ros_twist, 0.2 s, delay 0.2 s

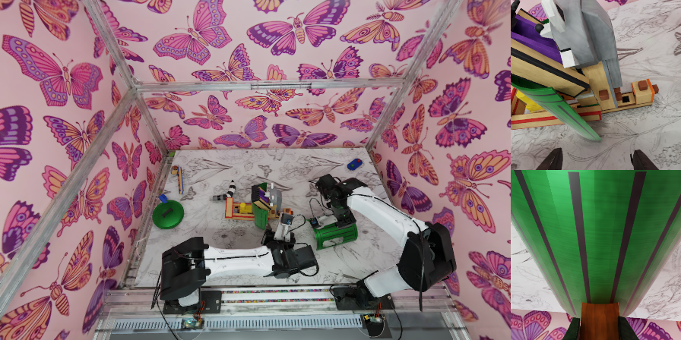R 249 -260 118, 9 -34 -94, 98 22 1, 28. L 212 2 145, 89 3 -46, -10 -96 -25, 54. Camera -105 73 888, 62 0 -78, -2 -100 -1

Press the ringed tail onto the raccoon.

right_twist: {linear: {x: 0.005, y: 0.015, z: 0.026}, angular: {x: 0.52, y: -0.08, z: -0.41}}
right_gripper: {position: 0.000}
left_twist: {linear: {x: 0.000, y: 0.000, z: 0.000}, angular: {x: 0.00, y: 0.00, z: 0.00}}
left_gripper: {position: 0.055}
